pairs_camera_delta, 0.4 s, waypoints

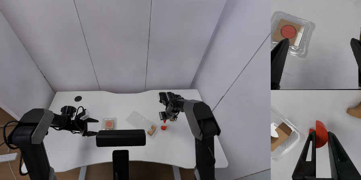R 196 186 902, -5 47 88, 99 -12 12, 16. L -225 220 814, 85 21 48, 31 54 -78, 88. Camera 891, 0 -66 -75

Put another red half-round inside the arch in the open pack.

R: position x=-57 y=+18 z=-10 rotation rx=+2.0 ry=-11.5 rz=-11.7 grip=-7 | L: position x=+0 y=+0 z=+0 rotation rx=+0.0 ry=-0.1 rz=+0.1 grip=+1
